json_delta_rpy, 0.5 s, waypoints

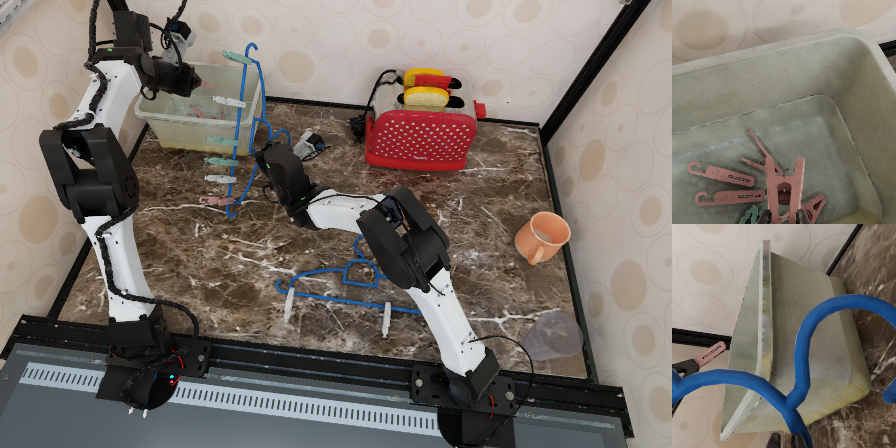R 460 161 139, 86 47 -21, -5 -33 -94, 6. L 583 352 199, 69 -26 -67, -31 -95 5, 12. Camera -148 -47 837, 51 3 -86, 11 -99 3

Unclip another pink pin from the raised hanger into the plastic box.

{"right": {"position": {"x": -0.3, "y": 0.5, "z": 0.0}, "rotation": {"roll": 0.0, "pitch": -0.1, "yaw": 0.1}, "grip": 0.00}, "left": {"position": {"x": 5.4, "y": 2.6, "z": 9.5}, "rotation": {"roll": 1.5, "pitch": -2.0, "yaw": -0.2}, "grip": 0.00}}
